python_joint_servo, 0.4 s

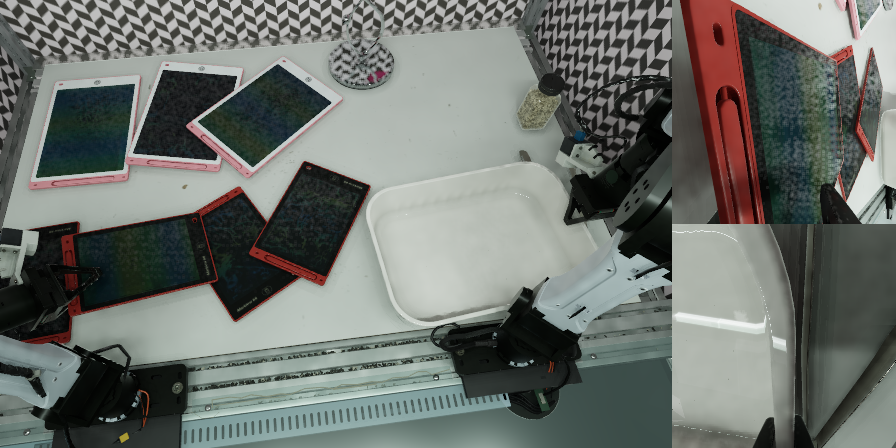R joints -44 92 59 -64 -6 -49, 184 -451 62, -2 17 -99, 9 -98 -17, 8. L joints 60 90 35 -61 49 55, 176 350 56, 51 -64 -58, 4 -65 76, 39. Camera -109 -5 704, 46 -6 -89, -13 -99 0
right.servo_j([-0.760, 1.600, 1.033, -1.122, -0.106, -0.856])
right.gripper.move(0.008)
left.servo_j([1.049, 1.566, 0.609, -1.064, 0.851, 0.959])
left.gripper.move(0.039)

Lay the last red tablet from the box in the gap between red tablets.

right.servo_j([-0.766, 1.606, 1.034, -1.095, -0.102, -0.818])
right.gripper.move(0.000)
left.servo_j([0.982, 1.407, 0.520, -0.927, 0.734, 0.746])
left.gripper.move(0.050)
